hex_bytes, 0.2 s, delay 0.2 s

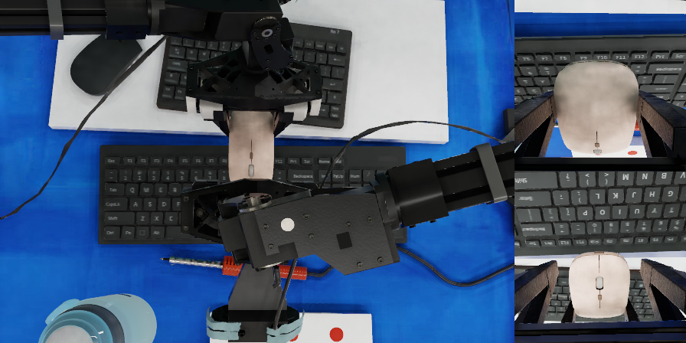R 25 634 93, -1 97 26, -100 -1 0, 62. L 25 660 193, 1 96 -26, 100 -1 -1, 52. Camera 764, 5 98 20, 100 -5 0

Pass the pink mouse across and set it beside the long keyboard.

79D7FB84980D80C808000800800800800800800645
